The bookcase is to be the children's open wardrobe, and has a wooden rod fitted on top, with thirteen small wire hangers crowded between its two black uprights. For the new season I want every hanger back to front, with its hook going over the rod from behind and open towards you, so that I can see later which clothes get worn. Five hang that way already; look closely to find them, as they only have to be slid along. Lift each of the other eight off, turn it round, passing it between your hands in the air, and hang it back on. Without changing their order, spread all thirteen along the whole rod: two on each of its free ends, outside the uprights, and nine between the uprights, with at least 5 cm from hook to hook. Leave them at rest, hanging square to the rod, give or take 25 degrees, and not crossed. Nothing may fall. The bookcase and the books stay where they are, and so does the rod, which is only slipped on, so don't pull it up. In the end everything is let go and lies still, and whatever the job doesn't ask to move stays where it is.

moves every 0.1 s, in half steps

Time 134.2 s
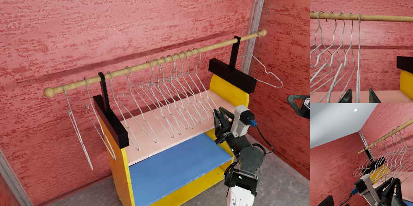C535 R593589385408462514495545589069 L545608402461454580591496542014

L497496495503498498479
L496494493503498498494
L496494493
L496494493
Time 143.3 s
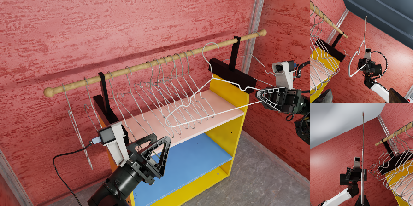C535 R568585388408463490473544586002 L499589350565465567543444429070

R620488494549606516499 L500508448502448503500
R628486484554610517499 L502508448502438503500
R623492487553608516499 L499508453502434503500
R619500497550606518499 L497506469502452499500
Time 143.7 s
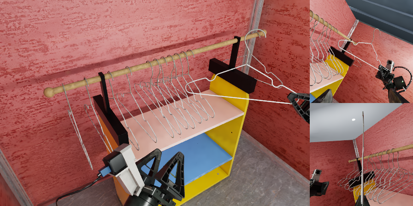C535 R588584383416452526519520596002 L503587337548464580562449440070

R617506501549606521499 L498502482502470496500
R619508500550606522499 L491506504498484494500
R622504490553604523499 L487510513497490492500
R618502484555600522499 L492508510500494496500
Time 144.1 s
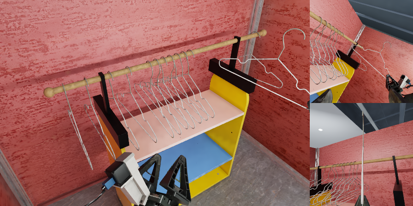C535 R605591384442438554564506576002 L503588336540464584567448446070

R616502477553596520499 L498502504
R585498476541570516499
R558492472531544511499 L502496499
R534474461526522507499 L503496498
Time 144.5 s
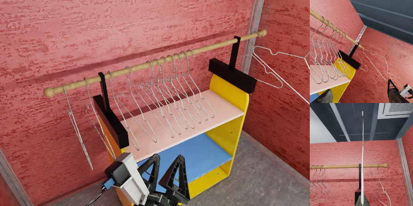C535 R616596386467429562587502549002 L502588337539464585567448447070

R521470458523508506499 L502496496
R510470460519500504499 L502494496
R504476466516496502499 L504494495
R501478468514496500499 L504494495
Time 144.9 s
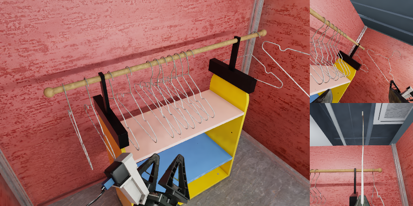C535 R618595385471426561589502545002 L502589337538463585567447447070

R501480468514494500499 L504494495
R500482471512494500499 L504494495
R498486478509494499499 L504496495
R495494489504496500499 L504496495
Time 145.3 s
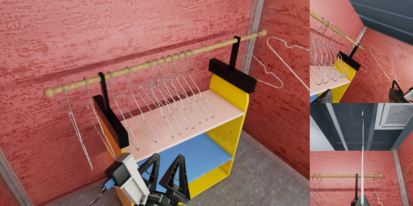C535 R619593381471423557589501546002 L503588337538463585567448447070

R496498498 L502498496
R496500500
R498502504
R498502504
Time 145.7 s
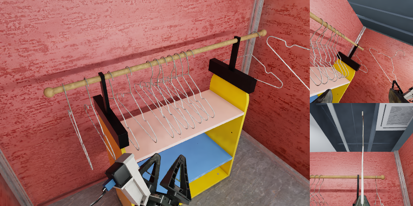C535 R618592380470422555588500547002 L503588336539462584567449446070

R498502504
R499502506
R500502504
R500502504
R500502504
R500502504
R500502504
R499502503
R498502504
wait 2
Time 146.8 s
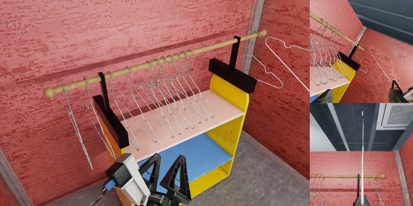C535 R618593381470423556588500548002 L503588336539462584567449446070

hold
hold
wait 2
R494528542485496491499
R487558587469490482499
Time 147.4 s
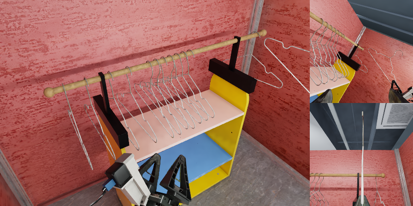C535 R618594383469425558588499547002 L503588336539462584567449446070

R487570616460492476499
R482570619458492475499
R465556604462492477499
R455540589467496478499
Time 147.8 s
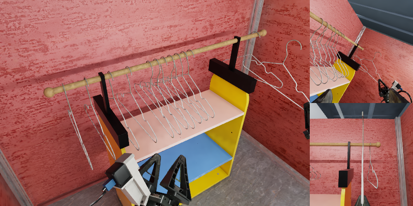C535 R615607405460446575588499547002 L503588336539462584567449446070

R450522577474500481499
R451514575476502482499
R458506568487504487499
R463498564496506493499
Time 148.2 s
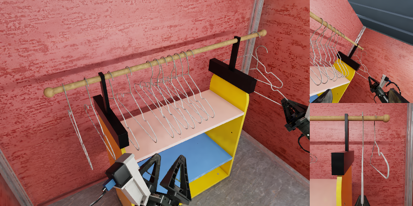C535 R606613420454463581588499548002 L503588336539462584567449446070

R465498556507504500499
R465492549515504505499
R467480552512504504499
R466464558509502503499
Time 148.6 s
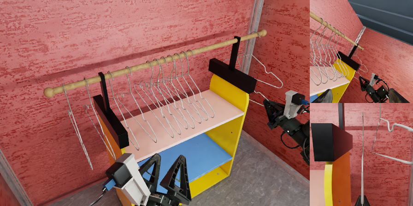C535 R598622433453471584588499548002 L503588336539462584567449446070

R469440556503502501499
R470438553495502496499
R479430535487500491499
R489432519481500489499
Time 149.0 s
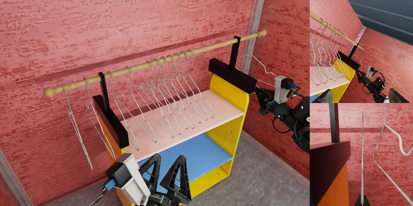C535 R593613442453476585588499548002 L503588336539462584567449446070

R501408494491500494499
R508388476503500501499
R513402468520500509499
R514420467530500514499
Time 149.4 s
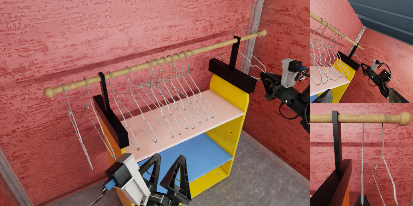C535 R593598440453474584588498548002 L503588336539462584567449446070

R512478478521500510499
R511510481514500507499
R512502478512500507499
R512474471514500507499
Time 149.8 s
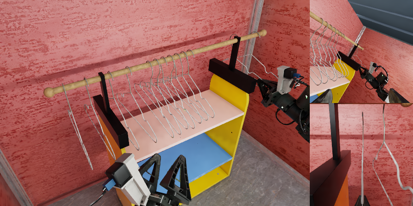C535 R593606442453477585588498548002 L503588336539462584567449446070

R513444465520500509499
R513440465521500510499
R514444467520500509499
R513446468518500510499
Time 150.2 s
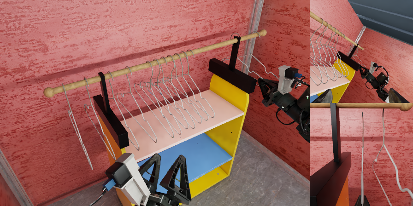C535 R593604441453474584588498548002 L503588336539462584567449446070

R513454454522500512499
R510472446525502513499
R505502456518502510499
R498520471513502506499
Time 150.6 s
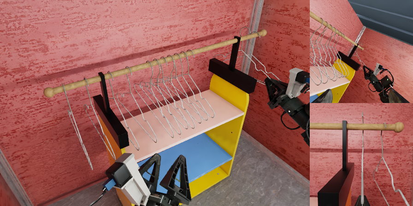C535 R595600432455462581588498548002 L503588336539462584567449446070

R496526486509502503499
R496530493506502501499
R495526503500500500499
R495522508494500499499
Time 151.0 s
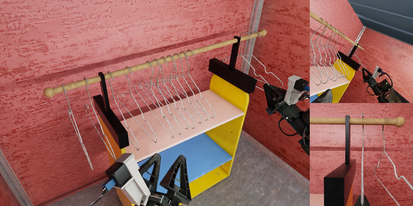C535 R595605431455461580588498548002 L503588336539462584567449446070

R495514508
R497514507
R495514508
R495514508
R495514508
R497514507
R497512507
R497512507
R497512507
R497512507
R497510507
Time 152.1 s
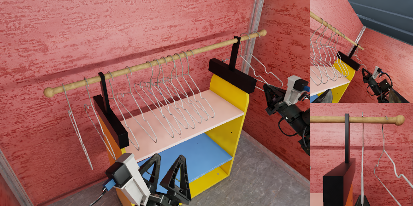C535 R595605432456462581588498547002 L503588336539462584567449446070

R496508505
R498506504
R498506504
R498504504
R498504504
R499504503
R499504503
R499504503
R499502503
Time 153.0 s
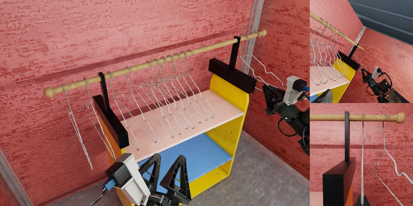C535 R594606432455462581588498548002 L503588336539463584567449446070

hold
hold
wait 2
R502498499500500500529
R502498499500500500529
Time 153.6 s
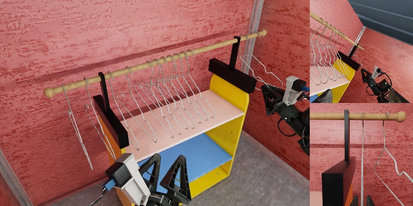C535 R594606432455463581588498548020 L503588336539463584567449446070

R500498500500500500519
hold
hold
hold
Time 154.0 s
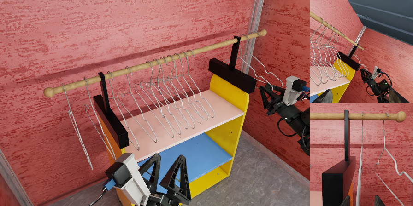C535 R594606432455463581588498548030 L503588336539463584567449446070

R520510468
R537522436499500498500
R541534412498502497500
R539526406499506498500
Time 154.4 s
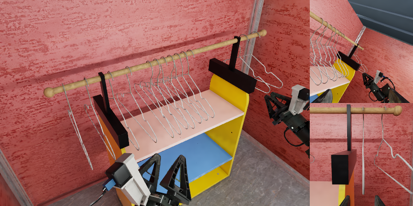C535 R598611423455465582588499547030 L503588336539463584567449446070

R498508420502512499500
R458506439502518499500
R418500446502520499491
R413498449503526501491
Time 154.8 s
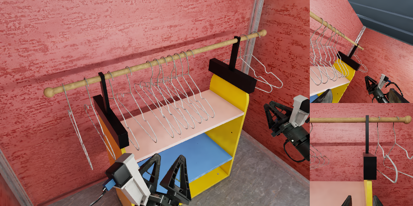C535 R587611409455463582588499548024 L503588336539463584567449446070

R409490444504528502495
R411478436506528506500
R410466427508526509500
R411460424509524513500
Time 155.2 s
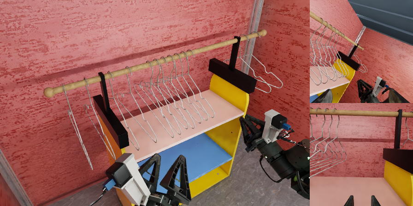C535 R564614396457464583589497545021 L503588336539463584567449446070

R408468435507518510500
R405476449504514507500
R432480475503508505500
R456482495503504505500
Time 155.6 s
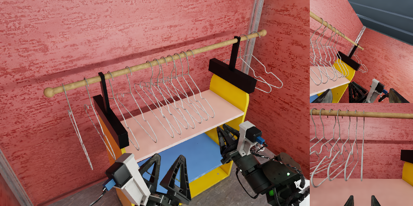C535 R545614388459463583590497543021 L503588336539463584567449446070

R489482502503504505500
R503478501503502505500
R504478500505502504500
R504480500
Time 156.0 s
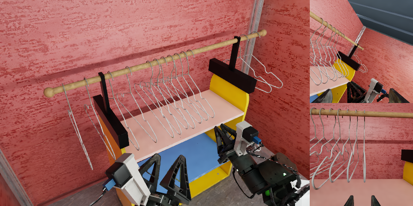C535 R545614388460463584591498542021 L503588336539463584567449446070

R504482500
R502482499
R502486499
R500490500
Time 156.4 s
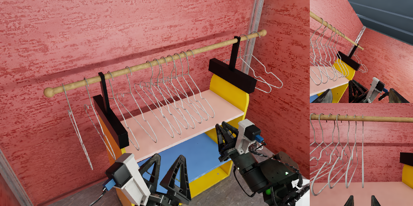C535 R545611388461461583591499542021 L503588336539463584567449446070

hold
R496502500
R497502502
hold
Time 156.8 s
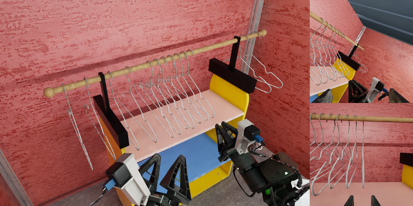C535 R545612388461461583591498541021 L503588336539463584567449446070

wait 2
R494492516
R490484533
R490488528
R488500515
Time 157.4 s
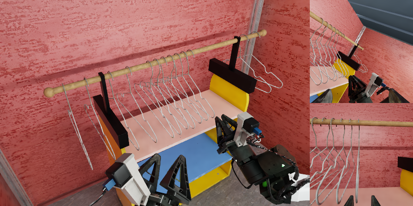C535 R546608392463459584592499540021 L503588336539463584567449446070

R486512500498496494500
R486512497498496494500
R489510498
R492510498
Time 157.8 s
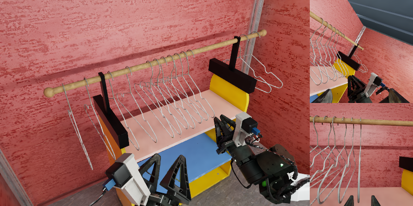C535 R545609392462460583591498540021 L503588336539463584567449446070

R483504511
R476500525497496495500
R473492536
R479488542
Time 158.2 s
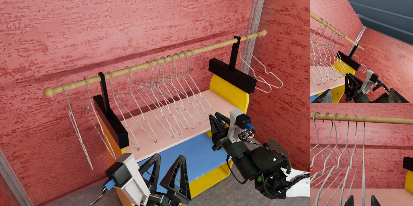C535 R541608396460461583591496541021 L503588336539463584567449446070

R484488534498498501500
R488490526
R495496515
R502498506501502502500
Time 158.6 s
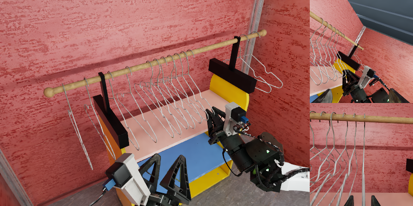C535 R539606400460461583591497542021 L503588336539463584567449446070

R506498501501502502479
R506496501501502502479
R506496501501502502494
R503498501
